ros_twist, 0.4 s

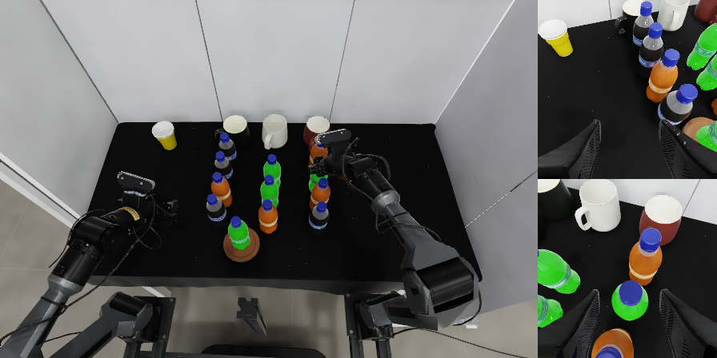R 380 -192 194, 67 20 -72, 28 -96 0, 51. L 236 229 224, 68 -22 -70, -31 -95 0, 51. Camera -126 -47 912, 52 2 -85, 0 -100 -2

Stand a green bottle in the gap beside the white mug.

right_twist: {linear: {x: 0.030, y: 0.011, z: -0.076}, angular: {x: 0.00, y: 0.00, z: 0.00}}
right_gripper: {position: 0.052}
left_twist: {linear: {x: 0.000, y: 0.000, z: 0.000}, angular: {x: 0.00, y: 0.00, z: 0.00}}
left_gripper: {position: 0.052}
